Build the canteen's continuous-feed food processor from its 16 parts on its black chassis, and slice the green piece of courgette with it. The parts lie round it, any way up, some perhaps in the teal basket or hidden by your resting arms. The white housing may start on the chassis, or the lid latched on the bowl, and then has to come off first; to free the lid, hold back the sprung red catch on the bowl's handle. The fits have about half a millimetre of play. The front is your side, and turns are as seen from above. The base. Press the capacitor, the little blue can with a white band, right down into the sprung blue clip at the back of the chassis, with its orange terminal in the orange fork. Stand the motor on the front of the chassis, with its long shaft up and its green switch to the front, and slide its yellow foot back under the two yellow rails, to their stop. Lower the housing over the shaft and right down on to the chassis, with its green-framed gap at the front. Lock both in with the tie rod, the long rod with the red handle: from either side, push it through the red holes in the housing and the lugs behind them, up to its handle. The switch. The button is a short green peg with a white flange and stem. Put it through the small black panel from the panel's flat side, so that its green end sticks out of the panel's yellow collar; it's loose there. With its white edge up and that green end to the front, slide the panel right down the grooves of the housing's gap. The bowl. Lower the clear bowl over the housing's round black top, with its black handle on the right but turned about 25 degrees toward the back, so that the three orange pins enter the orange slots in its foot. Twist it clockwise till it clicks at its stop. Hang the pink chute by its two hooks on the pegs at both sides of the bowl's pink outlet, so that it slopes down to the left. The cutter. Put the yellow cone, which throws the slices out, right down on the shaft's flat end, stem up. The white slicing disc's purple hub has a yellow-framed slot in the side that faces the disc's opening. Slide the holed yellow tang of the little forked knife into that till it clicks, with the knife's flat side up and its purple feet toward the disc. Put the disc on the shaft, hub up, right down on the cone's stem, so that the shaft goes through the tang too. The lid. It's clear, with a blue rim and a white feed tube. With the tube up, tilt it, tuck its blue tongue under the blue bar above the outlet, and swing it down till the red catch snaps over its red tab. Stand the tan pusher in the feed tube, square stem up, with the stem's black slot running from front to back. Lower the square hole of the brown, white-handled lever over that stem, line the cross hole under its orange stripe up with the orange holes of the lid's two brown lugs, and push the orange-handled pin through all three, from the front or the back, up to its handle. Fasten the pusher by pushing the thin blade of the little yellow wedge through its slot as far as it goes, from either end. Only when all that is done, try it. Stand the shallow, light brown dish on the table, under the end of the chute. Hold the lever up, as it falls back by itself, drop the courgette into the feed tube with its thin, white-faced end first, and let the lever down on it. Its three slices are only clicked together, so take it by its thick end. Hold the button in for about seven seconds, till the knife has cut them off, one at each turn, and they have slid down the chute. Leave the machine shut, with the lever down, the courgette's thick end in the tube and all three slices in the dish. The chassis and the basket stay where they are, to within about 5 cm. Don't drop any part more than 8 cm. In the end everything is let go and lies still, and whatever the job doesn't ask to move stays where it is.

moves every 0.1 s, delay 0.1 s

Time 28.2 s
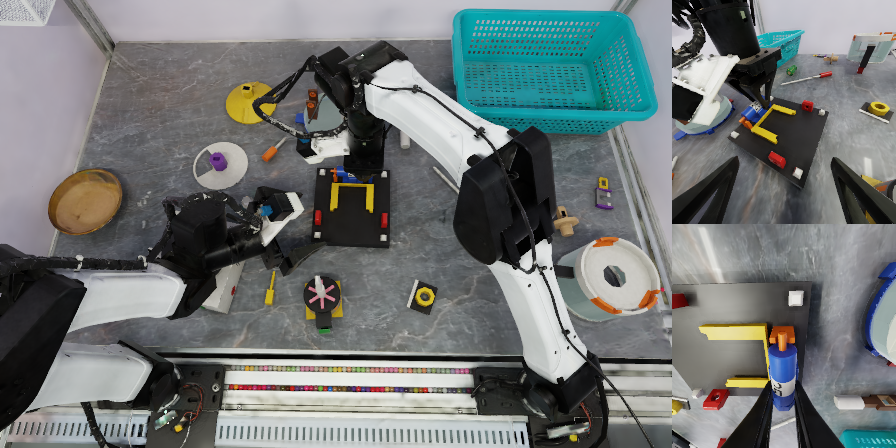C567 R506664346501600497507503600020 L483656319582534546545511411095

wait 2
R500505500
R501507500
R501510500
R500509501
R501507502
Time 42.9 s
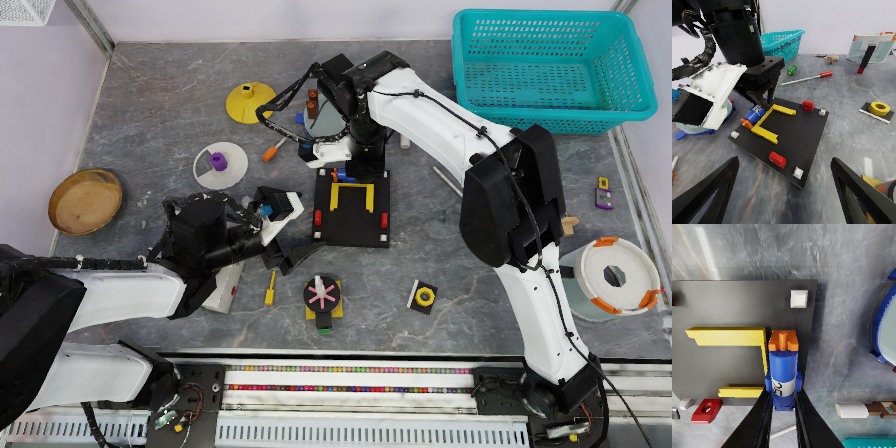C567 R506667346499600499505501600020 L483656320582534546545511411095

R502511500
R501511500500500497490
R501511500500500497490
R502511500500500497490
R502511500
R501511500
R501511499
R501511500
R501511500
R501511500
R501511500
R502511500
R502511500
R502511500
R501511500
R501511500
R501511500
R502511499
R501511499
R501511499
R500511498
R501511500
R502511501
R503511502
R504511503
R504511501
R503511499
R502511498
R501511498
R501511498
R501511499
R502511499
R502511499
R502511499
R502511499
R502511499
R502511499
R502511499
R502511499
R501511498
R501511498
R501511498
R501511498
R501511499
R502511501
R503511502
R505511502
R504511501
R503511499
R502511498
R501511498499500497490
R501511498
R501511498
R502511499499500497490
R502511499499500497490
R502511499499500497490
R502511499499500497490
R502511499499500497490
R502511499499500497490
R501507499500500497490
R500502500501500498490
R501504501
R501506501
R502507501
R502509500500500497490
R502511500500500497490
R502513500500500497490
R502513500500500497490
R502513500500500497490
R502513500500500497490
R502513500500500497490
R502513500500500497490
R502513499500500497490
R502513500500500497490
R502513500
R502512499499500497490
R501511498499500497490
R501511498499500497490
R502511498499500497490
R502511499499500497490
R502511499499500497490
R502512499499500497490
R502511499499500497490
R502511499499500497490
R502511499499500497490
R502511499499500497490
R502511499500500497490
R502511498500499497490
R502512498500499497490
R501512498499500497490
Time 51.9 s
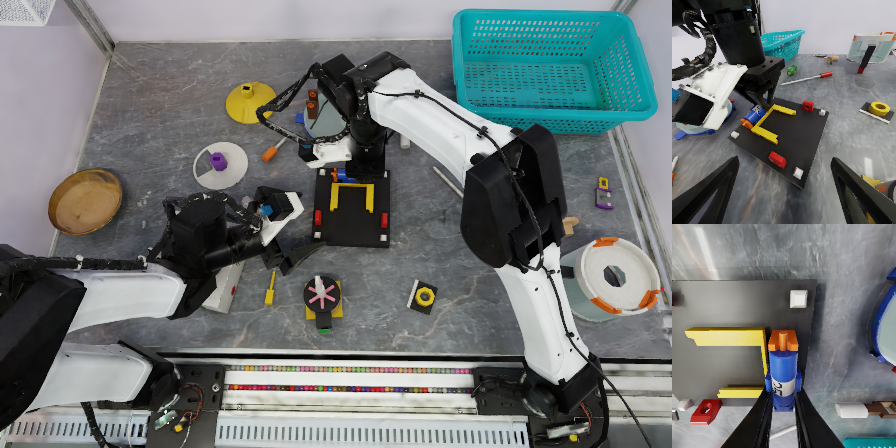C567 R506667346499600499505501600020 L483656320582534546545511411095

R500511498499500497490
R501511499499500496490
R502511501499500496490
R504511502499500497490
R505511503499500497490
R504511501
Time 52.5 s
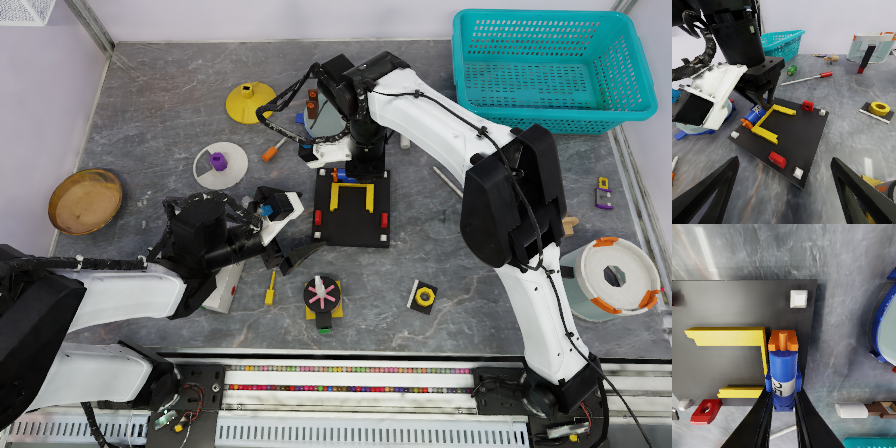C567 R506667346499600499505501600020 L483656320582534546545511411095

R504511499500500497490
R502511498500500497490
R501512498499499497490
R501511498499500497490
R502511498499500497490
R502511499499500497490
R502511499499500497490
R502511499499500497490
R502511498499500497490
R502511498499500497490
R502512498499500497490
R502511499500500497490
R502512499500500497490
R502512499500500497490
R502512498500500497490
R501512498499500497490
R501512498499500497490
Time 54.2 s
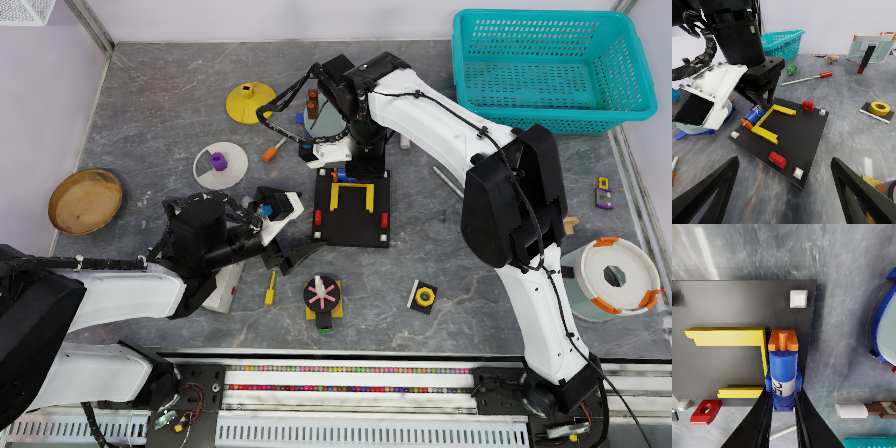C567 R506667346499600499505501600020 L483656320582534546545511411095

R502512499499500497490
R503511501499500496490
R504512502499500496490
R505511502499500497490
R504511500500500497490
R504512499500500497490
R502512498500500497490
